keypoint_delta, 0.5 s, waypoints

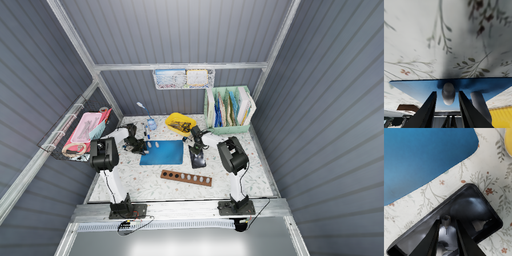R 5 871 496, -26 95 15, 50 0 87, 27. L -355 870 492, 31 95 -3, 4 1 100, 41. Camera 892, -1 77 63, 100 1 0

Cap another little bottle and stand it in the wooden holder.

R499503498499501495504501503 L498501499501500507501500498
